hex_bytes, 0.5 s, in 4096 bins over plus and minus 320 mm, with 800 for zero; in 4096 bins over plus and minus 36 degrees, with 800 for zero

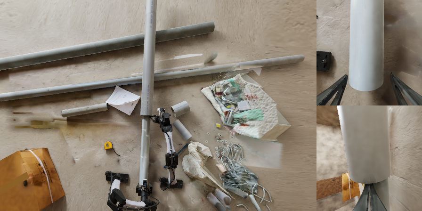R -65 1331 201, -82 41 39, 42 90 -4, 0. L -120 1394 -386, -9 85 52, 99 12 -2, 91. Camera 1459, 0 97 23, 100 0 0

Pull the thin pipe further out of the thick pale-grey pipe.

800800800800800800FFFAFF7FD81680D7D5808009
